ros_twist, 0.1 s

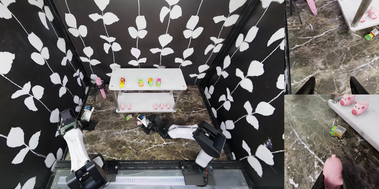R 269 56 76, 43 67 -60, 84 -54 0, 25. L 245 379 179, 62 -16 -77, -24 -97 0, 57. Camera -110 60 906, 63 -1 -78, 0 -100 1

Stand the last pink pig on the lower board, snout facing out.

right_twist: {linear: {x: 0.065, y: -0.064, z: 0.072}, angular: {x: -0.23, y: 0.07, z: -1.11}}
right_gripper: {position: 0.022}
left_twist: {linear: {x: 0.000, y: 0.000, z: 0.000}, angular: {x: 0.00, y: 0.00, z: 0.00}}
left_gripper: {position: 0.058}
